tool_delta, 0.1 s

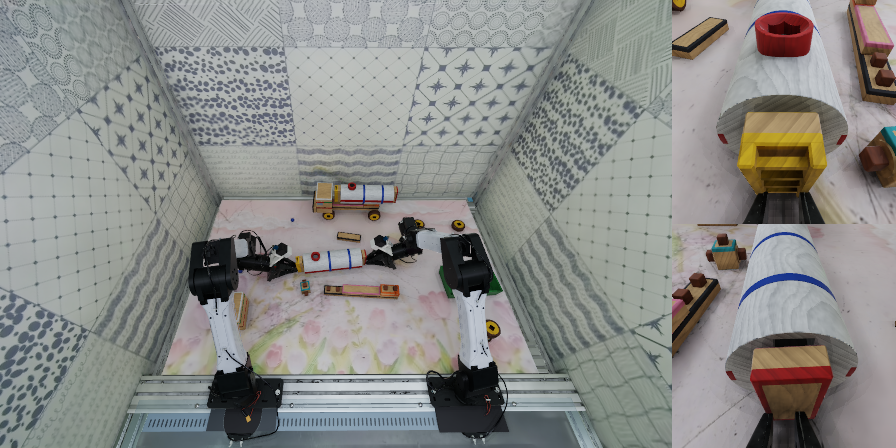R 126 872 533, -91 42 -8, -9 0 100, 13. L -152 875 502, 90 42 10, 13 -3 -99, 19. Camera 894, 0 78 63, 100 0 0

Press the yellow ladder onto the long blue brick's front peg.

R523488521507510496499 L530507512497510504499
